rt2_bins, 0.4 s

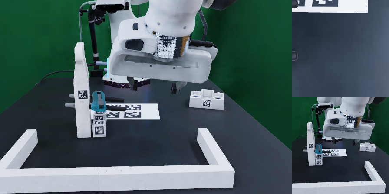R 491 48 124, -49 -9 -87, 1 99 -11, 75. Camera 1059 -27 279, -95 9 -30, 10 100 1

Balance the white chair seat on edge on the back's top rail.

0 76 198 118 132 89 107 14
